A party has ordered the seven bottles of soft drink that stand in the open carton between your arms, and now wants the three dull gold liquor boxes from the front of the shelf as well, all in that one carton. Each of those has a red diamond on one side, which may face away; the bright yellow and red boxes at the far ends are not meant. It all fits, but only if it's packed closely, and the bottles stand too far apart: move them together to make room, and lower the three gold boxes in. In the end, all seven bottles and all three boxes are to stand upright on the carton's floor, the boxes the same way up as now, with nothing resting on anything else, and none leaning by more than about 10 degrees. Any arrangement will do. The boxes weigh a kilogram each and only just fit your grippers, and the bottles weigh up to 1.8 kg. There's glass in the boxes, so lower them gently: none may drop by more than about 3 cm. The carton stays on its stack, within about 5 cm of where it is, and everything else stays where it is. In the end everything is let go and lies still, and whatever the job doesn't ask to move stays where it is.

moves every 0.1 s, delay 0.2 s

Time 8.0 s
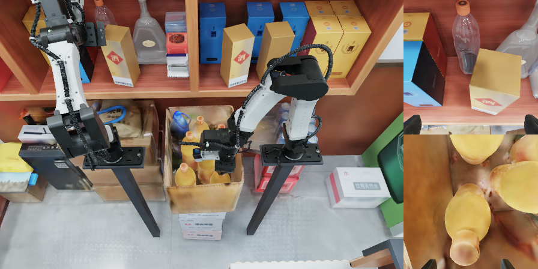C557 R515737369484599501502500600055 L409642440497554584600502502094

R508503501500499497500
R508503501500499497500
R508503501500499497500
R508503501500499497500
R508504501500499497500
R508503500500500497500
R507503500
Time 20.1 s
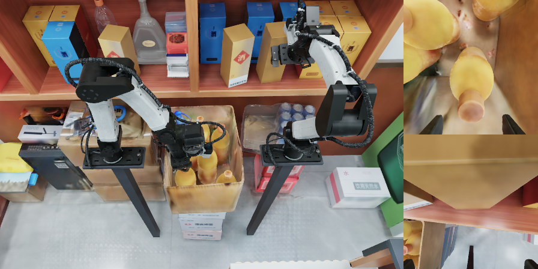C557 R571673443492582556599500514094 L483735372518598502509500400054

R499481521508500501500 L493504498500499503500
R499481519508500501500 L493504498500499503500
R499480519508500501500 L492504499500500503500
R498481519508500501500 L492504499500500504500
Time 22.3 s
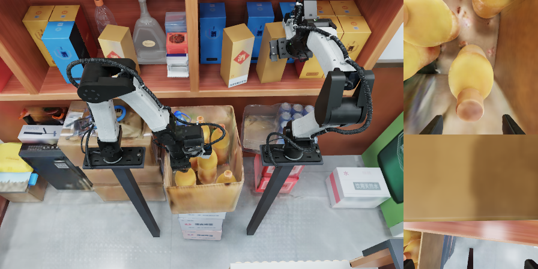C557 R571673449492582556599500514094 L482736371517599502509500400054

R499483510507500501500
R500483510507500501500
R499483510507500501500
R499483510507500501500
R499483510507500501500
R500483510507500501500
R499483510507500501500
R499484509506500501500
R499486508505500501500
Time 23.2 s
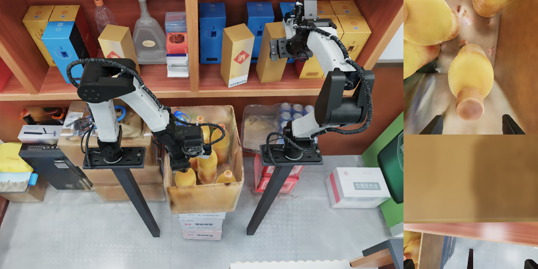C557 R571673449492582557599500514094 L482736371517599502510500400054

R499487508505500501500
R499488507505500501500
R499489507505500501500
R499489507505500501500
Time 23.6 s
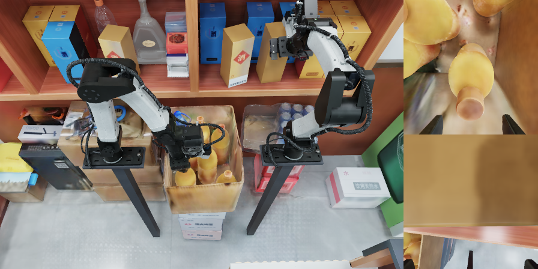C557 R571671450492581558599500514094 L482736371516599502510500400054

R499489507504500501500 L501510502
R499489506504500500500 L501520503
R499489506504500501500 L502526503
R499489506504500501500 L507524503
R500489506504500501500 L514515502500501494500
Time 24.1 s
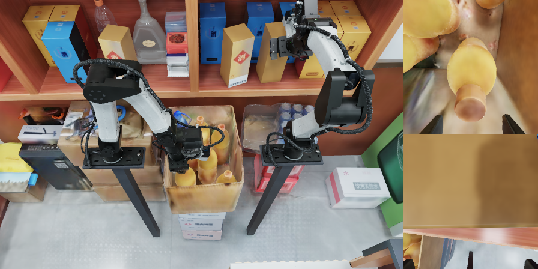C557 R571671450492581558599500514094 L479741371511599502510501400054

R499489506504500501500 L516509502500501493500
R499489506504500501500 L516503502500501493460
R499489506504500500500 L513501502500501494460
R499489506504500500500 L511500502500501496466
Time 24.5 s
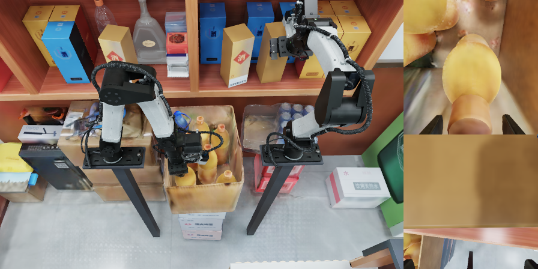C557 R571671450492581558599500514094 L479746371511599502510501400044

R500489506504500501500 L510500501499501496475
R500489506504500500500 L510500501499501496475
R500489506504500500500 L510500501499501496475
R499489506504500500500 L516494501499501494490
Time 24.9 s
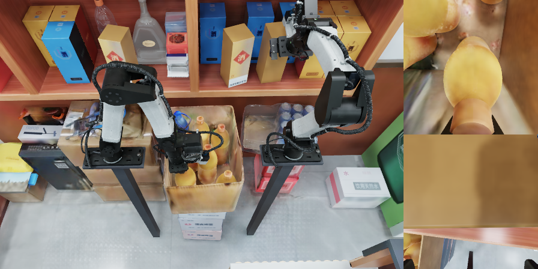C557 R571671450492581558599500514094 L479746371511599502510501400026

R500489506504500500500 L521488502499501492490
R500489506504500500500 L528483502500501489490
R500489506504500501500 L534478503500501487490
R500489506504500501500 L541472503500501484490
R500489506504500500500 L547467503500501482490
R499489506504500500500 L543468498499501482490
R499489506504500500500 L538470493499501483490
R500489506504500500500 L535472483497501483490
R500489506504500500500 L529472475496500484490
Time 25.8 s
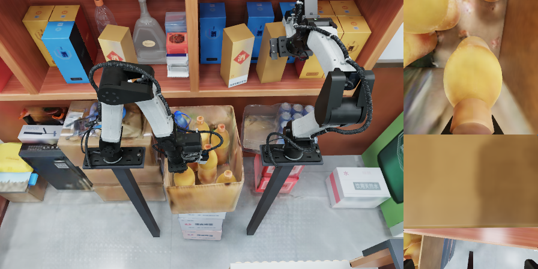C557 R571671450492581558599500514094 L478745371511599502510501400026

R500489506504500500500 L523473469495500485490
R500489506504500500500 L519475467494498487490
R500489506504500500500 L520476473494497487490
R500491505504500500500 L523477478494497487490
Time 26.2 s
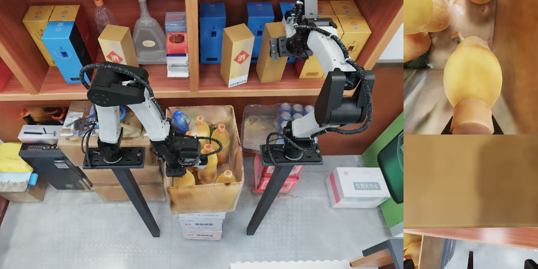C557 R571671450492581558599500514094 L477743365513599501507501400026

R500495504 L528483485494497487490
R500497502 L532489486494498486490
R500498501 L530495487493499487490
R500498501 L528500487494500488490
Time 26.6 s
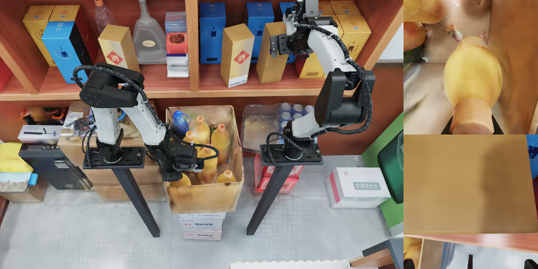C557 R571669452492579560599500514094 L474742362512599502509501400026

R500498501 L524502488494501490490
R500498501 L522501489494501491490
R500498501 L521499489494501491490
R500498501 L521497490495501492490
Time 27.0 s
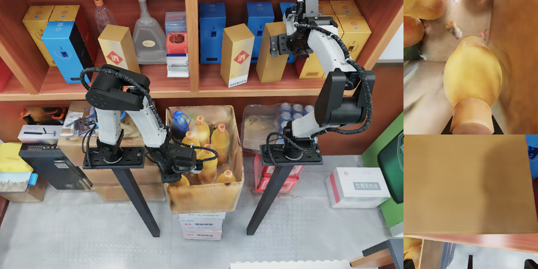C557 R571669452492579561599500514094 L473745361511599502510501401026

L520496492496501492490
L518496495497501493490
L517497497498501493490
L515498500499501494490
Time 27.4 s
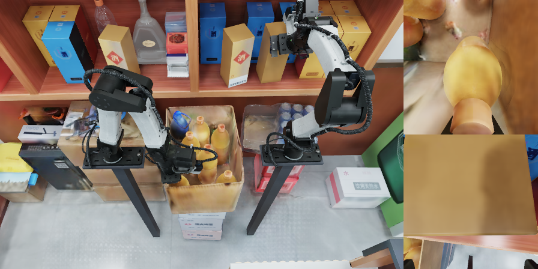C557 R571669452492579561599500514094 L473746361511599502510501401026

L514499502500501495490
L513499503500501495490
L513499501500502495490
L513499501499502495490
L513499501499502495490
L513499501500502495490
L513499500500502495490
L513499500500502495490
L513499500500502495490
L513499501500502495490
L513499501500502495490
L513499500500502495490
L513499500500502495490
L513499500500502495490
L513499500500502495490
L513499500500502495490
L513498500500502495518
L513499500500502495518
L513499500500502495515
L508499501
L505499501
